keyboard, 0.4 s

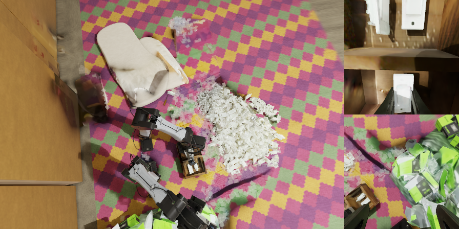R 105 979 -129, 43 88 -21, -46 1 -89, 92. L 90 1259 197, 6 98 -18, -96 1 -26, 22. Camera 1292, 0 95 32, 100 0 0

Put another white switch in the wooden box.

L> f1 x22
